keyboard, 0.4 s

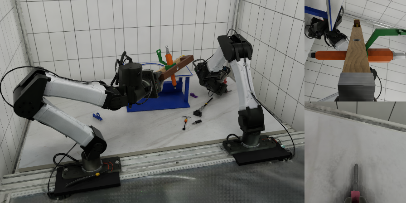R 390 672 1317, 71 54 45, 54 0 -84, 8. L 28 422 945, 53 1 85, -22 -96 15, 24. Camera 685, 0 49 87, 100 0 0

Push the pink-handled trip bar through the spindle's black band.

R> a10 r36 s24 k1 q3 j4 x8 L> x24
